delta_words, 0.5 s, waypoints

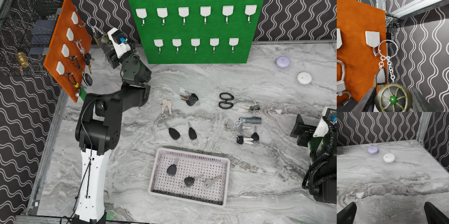R 366 781 343, 22 33 92, 97 4 -25, 90. L -285 657 625, -67 -25 70, 72 2 70, 47. Camera 868, -10 89 45, 99 11 0

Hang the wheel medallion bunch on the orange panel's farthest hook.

R right 0 L left 11 down 3 away 6 tipaway 1 ccw 1 close 4
